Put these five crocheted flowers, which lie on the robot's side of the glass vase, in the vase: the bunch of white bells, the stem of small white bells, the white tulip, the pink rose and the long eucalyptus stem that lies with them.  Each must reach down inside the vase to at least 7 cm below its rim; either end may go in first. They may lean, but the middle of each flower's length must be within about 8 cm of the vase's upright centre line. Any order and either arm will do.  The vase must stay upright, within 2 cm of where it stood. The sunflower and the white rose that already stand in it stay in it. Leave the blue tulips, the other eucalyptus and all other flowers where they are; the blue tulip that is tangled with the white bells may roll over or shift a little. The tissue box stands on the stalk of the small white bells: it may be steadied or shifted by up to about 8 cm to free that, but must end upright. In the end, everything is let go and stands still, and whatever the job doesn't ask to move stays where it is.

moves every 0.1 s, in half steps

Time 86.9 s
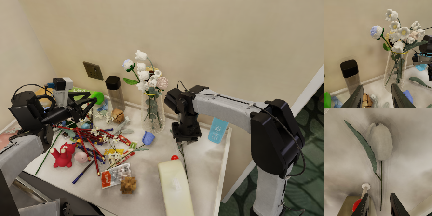C547 R521657349497600498600503507032 L439609367570505571571497430044

hold
hold
R496518500500498496500
R492534499501496492500
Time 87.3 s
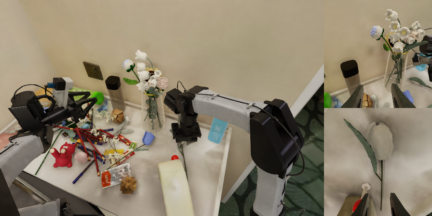C547 R520658348498600497600502508032 L439609367570505571571497430044

R494546497501496492500
R500550500503498494500
R512550499501500494500
R519552492499500492500
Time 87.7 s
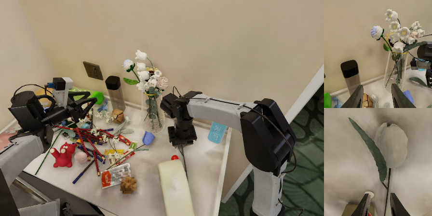C547 R518663349498600498600503509032 L439609367570505571572497430044

R519548492499500492500
R519534492499500492500
R519530494499500492500
R517532494499500494500
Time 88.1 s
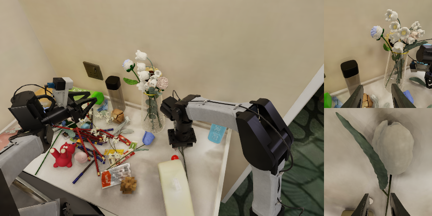C547 R518667349498600498600502509032 L439609367570505571572497430044

R519536494499500494500
R519536492499500492500
R519534492499500492500
R519528492499500494500
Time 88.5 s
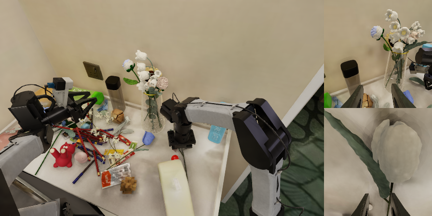C547 R518670349498600498600502509032 L439609367570505571572497430044

R519524492499500494500
R519520492501500494500
R519518494501500494500
R519516492499500492500
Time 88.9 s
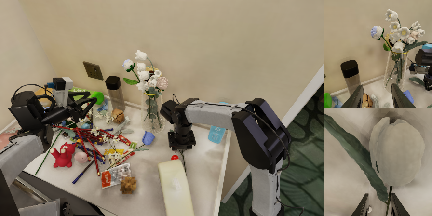C547 R518671349498600498600502509032 L439609367570505571572497430044

R517514494499500494500
R515512496
R510508497
R506504501
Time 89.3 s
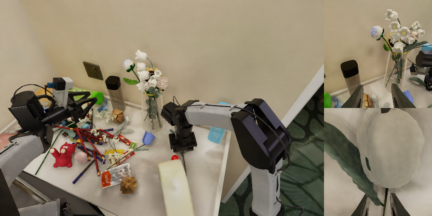C547 R520672348501600497600500509032 L439609367570505571572497430044

hold
hold
R500500500500500500468
R500500500500500500468
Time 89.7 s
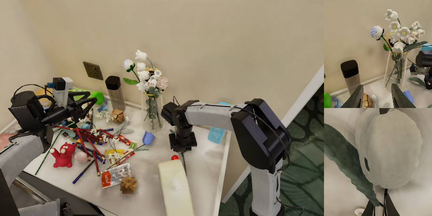C547 R520672348501600498600499509013 L439609367570505571572497430044

R500500500500500500486
R500500500500500500489
R500500500500500500489
R500500500500500500489
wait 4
R504468499504500500490
R510436499506498503490
R514394504519498510490
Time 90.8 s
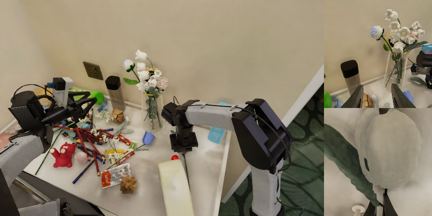C547 R521670346502600497600498510012 L439609367570505571572497430044

R510358513534496520490
R511348524545496526490
R520364521545496524490
R524388521542496519490
